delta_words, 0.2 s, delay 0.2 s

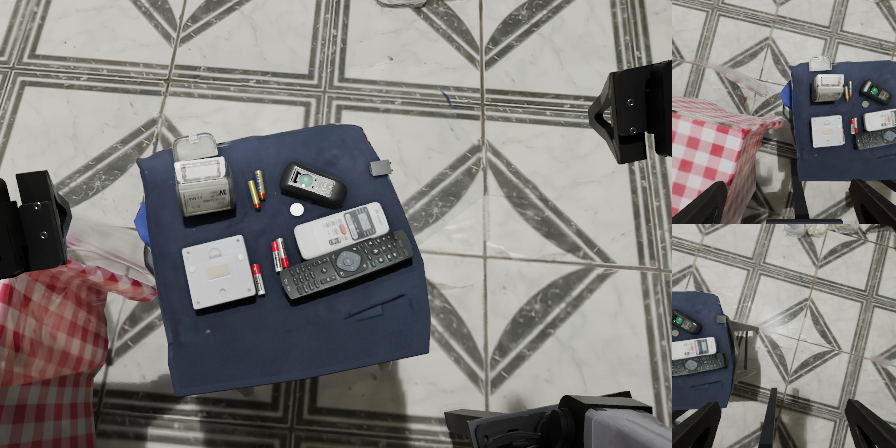R 269 395 236, -7 87 48, 98 -3 19, 92. L -270 404 134, -8 89 44, 99 1 17, 92. Camera 716, 0 95 31, 100 0 0

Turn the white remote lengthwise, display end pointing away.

L right 18 down 21 away 6 tipnear 2 cw 6 tipleft 1 close 33
